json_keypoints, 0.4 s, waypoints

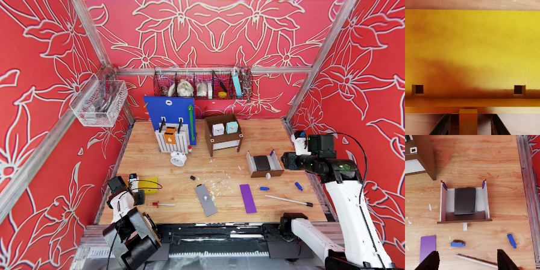R 228 -309 268, 64 0 -77, 0 -100 0, 59. L 164 398 17, 37 5 -93, 15 -99 1, 40. Camera -153 63 862, 66 0 -75, -1 -100 -1
{"right": {"points": [150.8, -309.0, 360.6, 227.4, -268.8, 268.4, 227.7, -348.2, 268.2]}, "left": {"points": [119.5, 391.6, 128.6, 168.2, 368.1, 17.3, 159.0, 427.5, 17.0]}}

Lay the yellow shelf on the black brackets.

{"right": {"points": [150.9, -308.9, 360.4, 227.4, -268.7, 268.1, 227.6, -348.2, 268.0]}, "left": {"points": [121.9, 393.2, 129.6, 172.2, 369.8, 18.9, 162.9, 430.2, 18.8]}}
